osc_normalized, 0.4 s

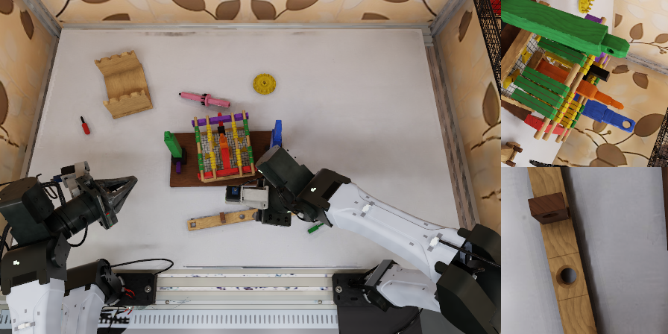R 178 -33 90, 5 48 -88, 100 -5 2, 41. L 207 225 193, 66 -65 -37, 43 -7 90, 0. Camera 7 -18 856, 33 0 -94, 0 -100 0

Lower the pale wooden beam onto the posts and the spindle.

[0.026, -0.038, -0.015, -0.020, 0.008, 0.195, 0.18, 0.000, 0.000, 0.000, 0.000, 0.000, 0.000, 1.00]
